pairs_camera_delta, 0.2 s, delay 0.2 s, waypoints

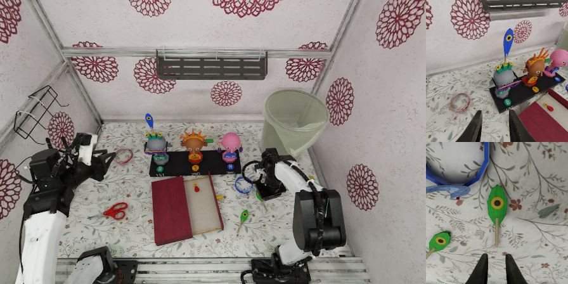R 220 228 882, 0 65 76, 95 -23 19, 20. L -352 41 719, 36 -45 82, 92 29 -25, 29. Camera 887, 1 -64 -77

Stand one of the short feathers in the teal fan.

R: position x=+0 y=+4 z=+8 rotation rx=-0.6 ry=-0.2 rz=+0.2 grip=-2 | L: position x=-1 y=+0 z=+0 rotation rx=+0.0 ry=+0.1 rz=+0.3 grip=+1
